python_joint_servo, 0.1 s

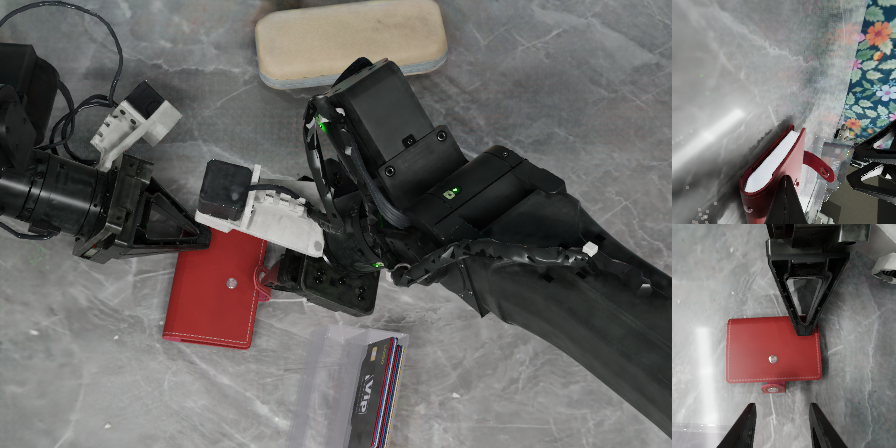R joints 34 120 90 -31 -25 -36, 380 30 75, 12 60 -79, 97 -23 -3, 40. L joints -7 142 105 -60 60 8, 419 106 27, -17 -85 -50, -10 -49 87, 0. Camera 156 1 752, 34 -2 -94, -6 -100 0
right.servo_j([0.593, 2.086, 1.569, -0.539, -0.439, -0.636])
right.gripper.move(0.040)
left.servo_j([-0.125, 2.475, 1.839, -1.046, 1.046, 0.134])
left.gripper.move(0.000)

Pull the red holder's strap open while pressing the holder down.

right.servo_j([0.571, 2.093, 1.540, -0.519, -0.514, -0.475])
left.servo_j([-0.125, 2.477, 1.821, -1.025, 0.986, 0.124])
